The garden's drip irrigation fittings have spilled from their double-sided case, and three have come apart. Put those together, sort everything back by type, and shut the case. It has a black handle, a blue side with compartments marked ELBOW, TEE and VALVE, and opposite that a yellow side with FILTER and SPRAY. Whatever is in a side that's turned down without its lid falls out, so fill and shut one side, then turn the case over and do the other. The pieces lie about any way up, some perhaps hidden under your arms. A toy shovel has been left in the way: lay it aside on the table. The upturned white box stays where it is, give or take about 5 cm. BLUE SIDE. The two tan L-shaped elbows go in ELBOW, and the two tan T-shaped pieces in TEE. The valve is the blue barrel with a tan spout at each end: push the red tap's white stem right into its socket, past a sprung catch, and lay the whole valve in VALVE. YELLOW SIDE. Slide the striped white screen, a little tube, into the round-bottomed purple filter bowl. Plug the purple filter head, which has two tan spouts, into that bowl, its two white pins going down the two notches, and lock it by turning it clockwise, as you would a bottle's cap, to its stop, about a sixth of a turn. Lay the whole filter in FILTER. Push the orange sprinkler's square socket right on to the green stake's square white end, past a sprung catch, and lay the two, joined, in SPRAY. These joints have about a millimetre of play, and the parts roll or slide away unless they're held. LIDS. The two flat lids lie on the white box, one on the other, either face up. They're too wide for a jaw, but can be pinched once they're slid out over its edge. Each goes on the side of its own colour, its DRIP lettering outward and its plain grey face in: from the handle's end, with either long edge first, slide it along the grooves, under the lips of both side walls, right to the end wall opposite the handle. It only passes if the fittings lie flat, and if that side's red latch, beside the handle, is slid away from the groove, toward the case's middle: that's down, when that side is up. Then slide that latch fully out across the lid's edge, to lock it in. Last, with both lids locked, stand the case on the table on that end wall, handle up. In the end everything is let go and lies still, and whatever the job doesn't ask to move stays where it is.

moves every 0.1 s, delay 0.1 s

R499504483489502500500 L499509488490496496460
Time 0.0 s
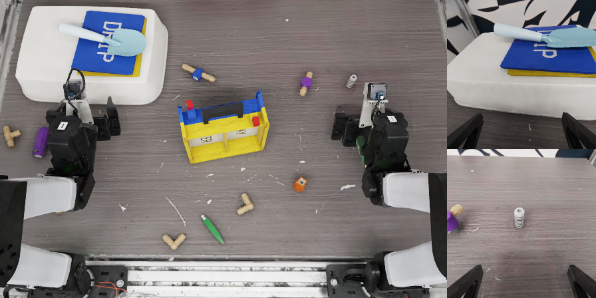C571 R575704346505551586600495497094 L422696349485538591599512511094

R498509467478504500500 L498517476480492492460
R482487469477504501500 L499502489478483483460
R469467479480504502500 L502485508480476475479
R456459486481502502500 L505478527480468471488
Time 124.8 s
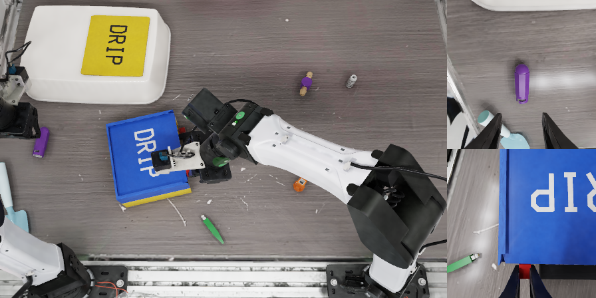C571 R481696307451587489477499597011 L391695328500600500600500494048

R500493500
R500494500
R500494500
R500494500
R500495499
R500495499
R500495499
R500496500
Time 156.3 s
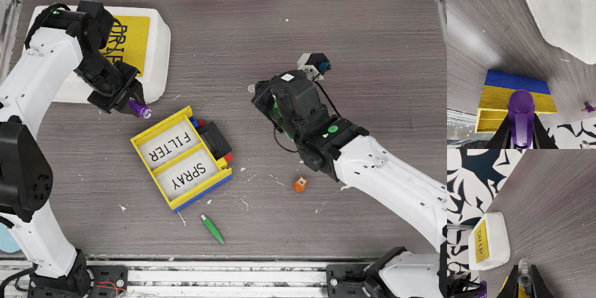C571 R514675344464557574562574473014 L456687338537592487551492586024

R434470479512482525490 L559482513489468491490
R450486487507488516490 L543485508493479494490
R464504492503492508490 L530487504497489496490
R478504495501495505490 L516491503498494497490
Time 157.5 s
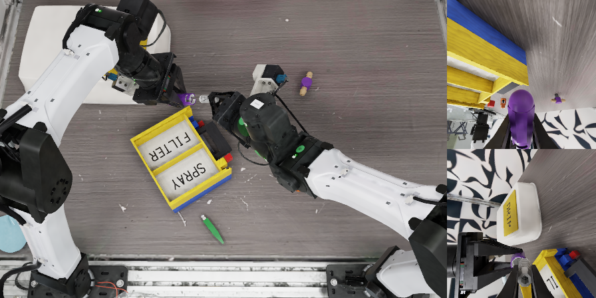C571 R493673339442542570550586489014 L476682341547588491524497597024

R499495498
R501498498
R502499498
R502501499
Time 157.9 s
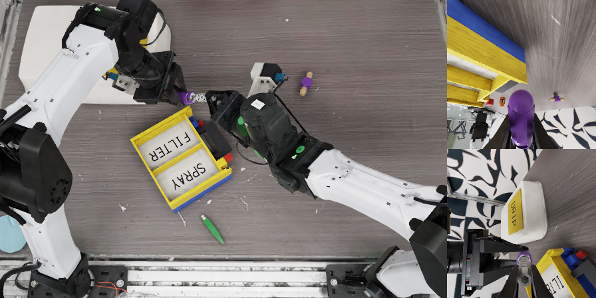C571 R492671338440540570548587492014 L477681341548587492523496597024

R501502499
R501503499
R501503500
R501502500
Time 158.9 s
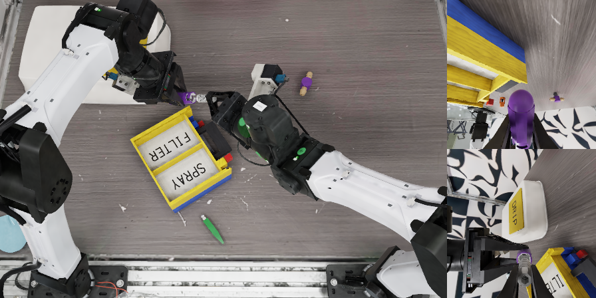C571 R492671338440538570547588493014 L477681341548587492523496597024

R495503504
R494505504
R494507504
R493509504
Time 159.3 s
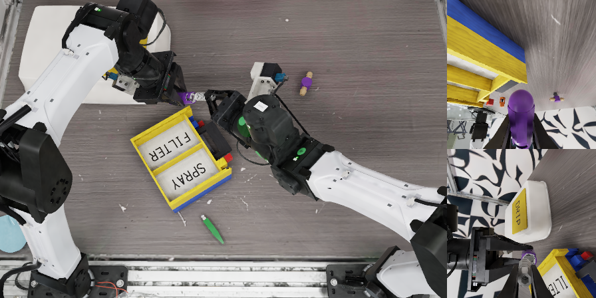C571 R491670338439536570546589494014 L477681341548587492523496597024

R493509504
R492507504
R493506504
R493505504
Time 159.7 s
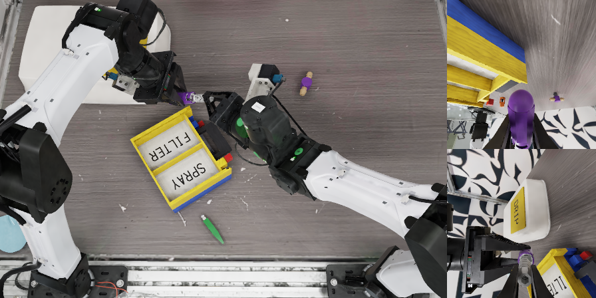C571 R490671338438537570547588494014 L477681341548587492523496597024

R494504505
R495503505
R495503505
R495502505
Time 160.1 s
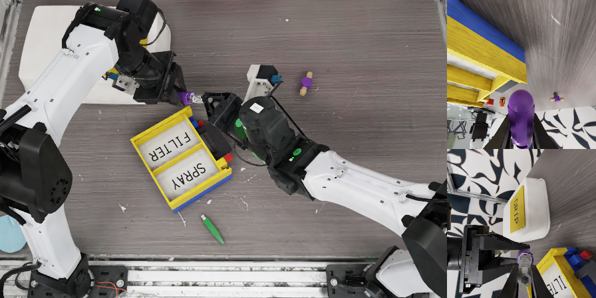C571 R490672338438537569547588494014 L477681341548587492523496597024

R495503505
R496501505
R498499504
R499499502
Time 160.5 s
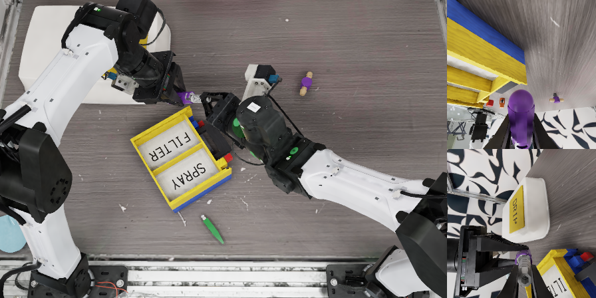C571 R489673339438538569547588494014 L476681341547588492523496597024

hold
hold
hold
R498501497495493500490
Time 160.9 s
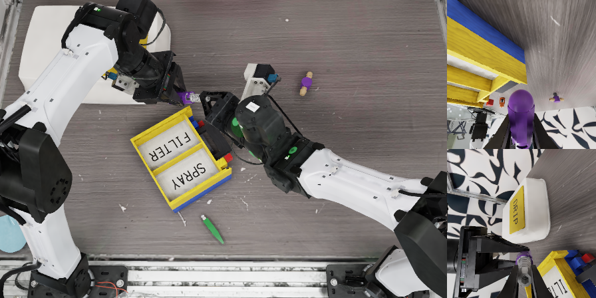C571 R489673339439537570547588495014 L476681341548588492523496597024

R495504494490485500490
R495504498492488500490
R495502501495493501490
R492503501498497501490
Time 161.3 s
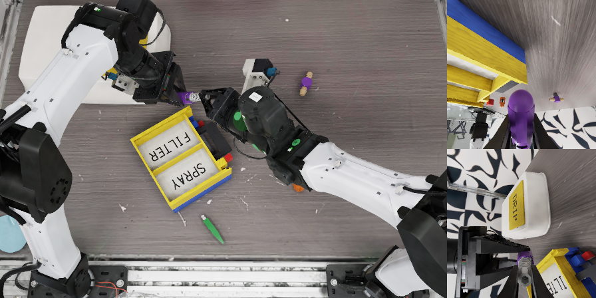C571 R488673340435540564548588494014 L476681341548588492523497597024

R492504502
R492505501
R492505501499498500490
R495503500
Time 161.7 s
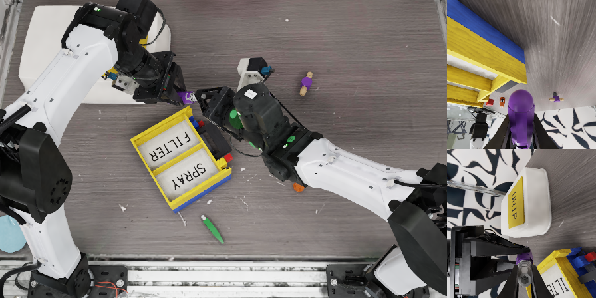C571 R486674340434541563548587494014 L476681341548588492523496597024

R497502499
R497502499 L501499499
R498502499 L501499499
R498502498 L501499499
R498502498 L502499499
R498502499 L502499498
R498502499 L501499498
R498502499 L502499498
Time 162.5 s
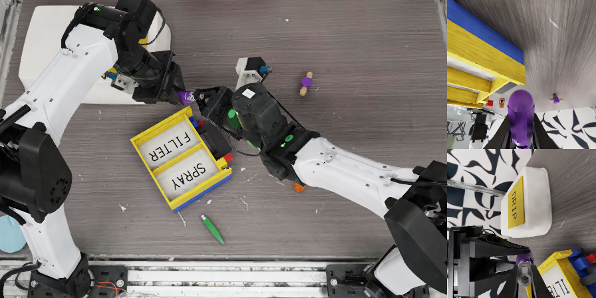C571 R485674341433541563548587494014 L476681342547588493523496597023

R499501499 L502499498
R499501499 L502499498
R499501499 L502499498
R499501498499500500519 L502499498
R500501499499500500519 L502499498
R500501499499500500516 L502500498
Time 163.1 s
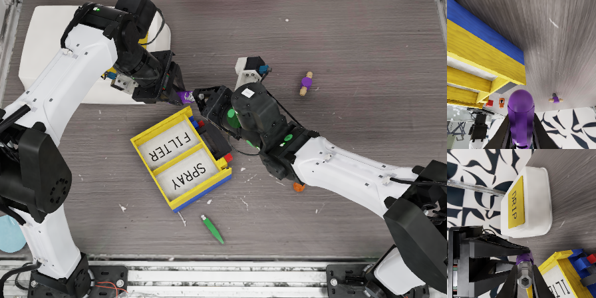C571 R485674341433541562548587494024 L477681341548587491523497597023

R502501499 L496501504
R503500500 L492502508502498503490
R503501500 L493502507502499503490
R503501500 L494502507502499503490
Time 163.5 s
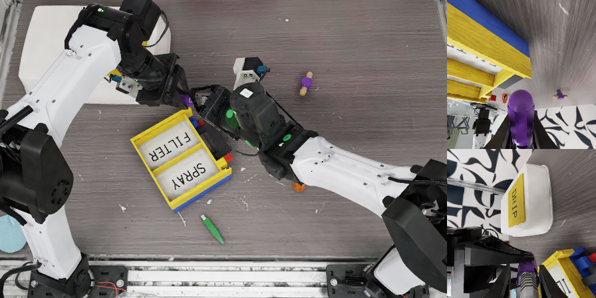C571 R484675341433541561548587494032 L478680339549586489525498597023

R503502499 L494502506502499503490
R509500492499500499500 L495502505
R515497486499499498500 L497502504
R529498478501494492500 L499501503
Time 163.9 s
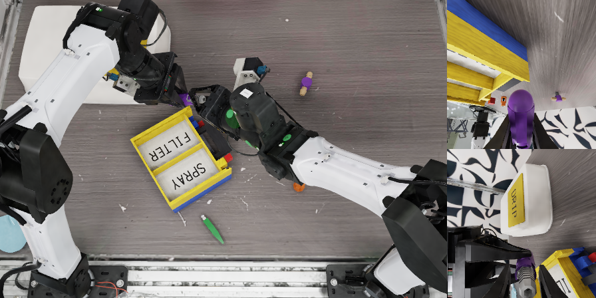C571 R485675340433542561548587493032 L477681340547588491524497597023

R541496475505490488500 L501501502
R552510494510482474500 L501502500
R562529517514477461500 L501503500
R564542530515470451500 L501502499
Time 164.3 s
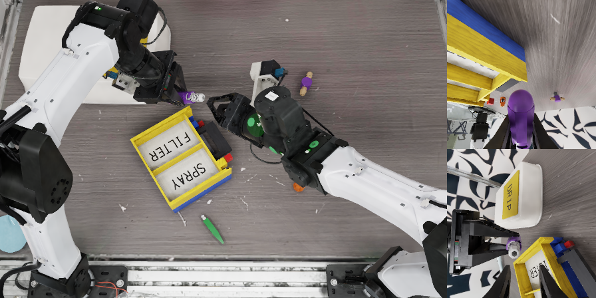C571 R497674336434548558560580502032 L477680341547588492524497597023

R561543530514463447500 L501502499
R557537523512455450500
R557533517510451453500
R558529508507447459500
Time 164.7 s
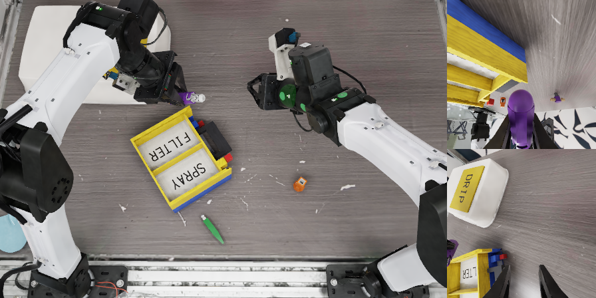C571 R517683351448569550585542531032 L477681341547588491524497597023

R558527502505444464500
R557523498504442472500
R556520496505441478500
R549521497505447484500
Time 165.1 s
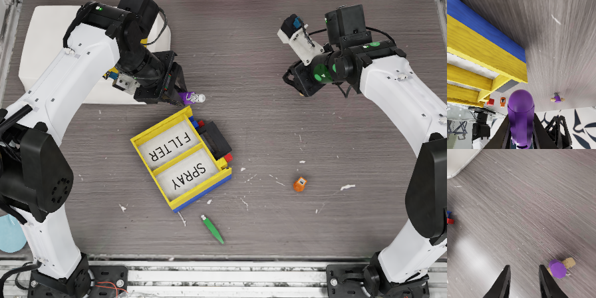C571 R537688360456583534570508571032 L477681341547588491524497597023

R542522498506453490500
R523525497502469495500
R510527497498484499500
R500519493497493502500
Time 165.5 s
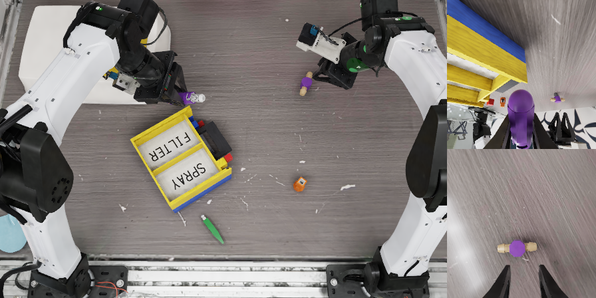C571 R551694364457587524541495591032 L477681341547588491524497597023

R496511493497496503500
R496505493497497503500
R497505492497498503500
R497506492496498503500
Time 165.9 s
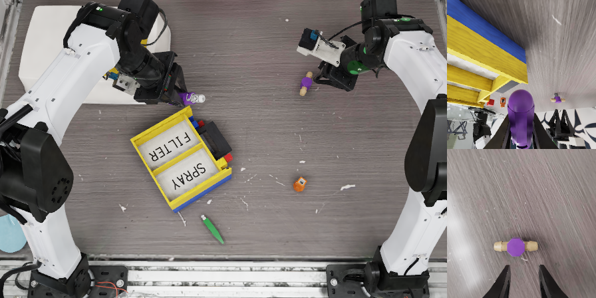C571 R552697364457587523538495592032 L477681341547588491524497597023

R497506492496498503500
R497506492496499502500
R498506494497499501500
R500505494497500501500
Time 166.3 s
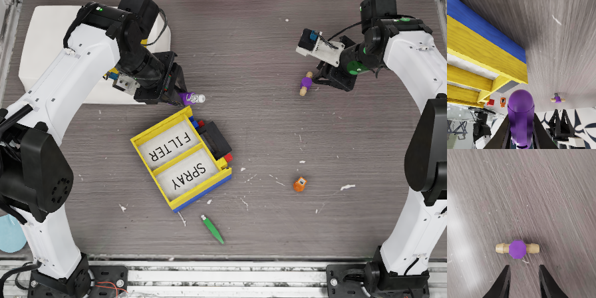C571 R551697364455586522536496593032 L477681341547588491524497597023

R501504495
R500503496
R500501498
hold
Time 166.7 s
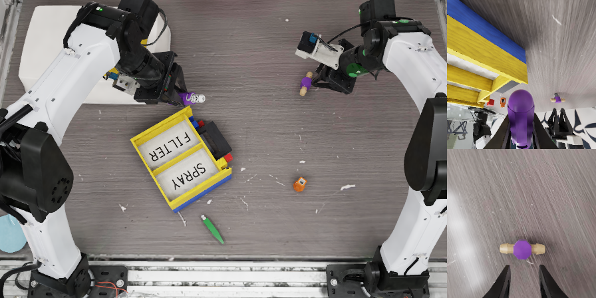C571 R551698363454586520536498593032 L477681341547588491524497597023

hold
hold
hold
R500499502501500500540
R500499504501501500540
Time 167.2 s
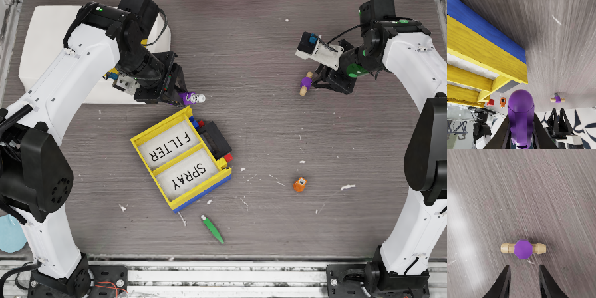C571 R551698362454586519536498593041 L477681341547588491524497597023

R497504506502501500536
R495508508503502500516
R492514509503502500509
R489518508502502500500
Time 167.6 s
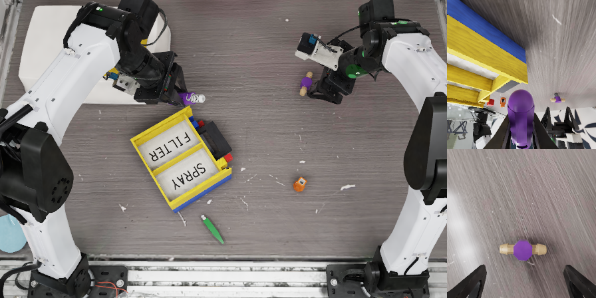C571 R550700362454586520537499593086 L477681341547588491524497597023

R488518507
R489516506501501499500
R493511505
R495507505501501499500
